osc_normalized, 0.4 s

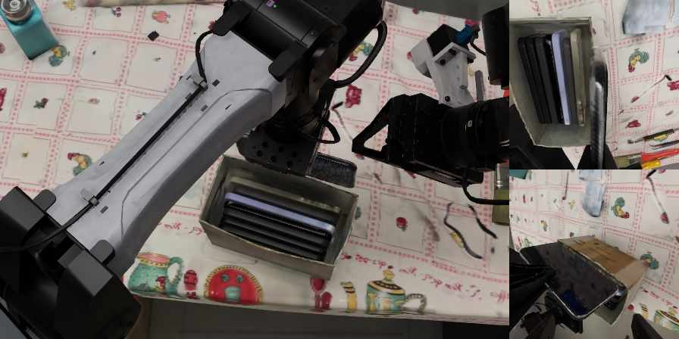R 272 -97 191, 16 63 -76, -2 -77 -64, 60. L 281 -3 171, 1 -4 -100, 95 -32 2, 8. Camera 2 -2 861, 35 5 -94, 2 -100 -5

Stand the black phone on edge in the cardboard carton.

[0.000, 0.000, 0.000, 0.000, 0.000, 0.000, -0.26, 0.003, 0.003, 0.004, -0.005, -0.012, -0.001, 1.00]
